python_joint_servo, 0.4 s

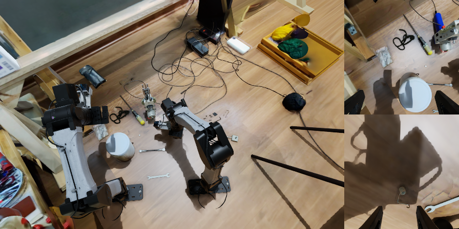R joints 26 100 67 -58 1 -48, 268 -77 48, -1 -1 -100, 96 -28 -1, 46. L joints 13 76 98 -84 6 11, 272 255 306, 48 1 -88, 1 -100 -1, 95. Camera -88 -34 954, 46 -3 -89, -8 -100 -1
right.servo_j([0.461, 1.748, 1.165, -1.011, 0.010, -0.831])
right.gripper.move(0.046)
left.servo_j([0.222, 1.321, 1.707, -1.462, 0.104, 0.192])
left.gripper.move(0.095)

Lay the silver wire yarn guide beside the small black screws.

right.servo_j([0.467, 1.770, 1.132, -0.945, 0.006, -0.843])
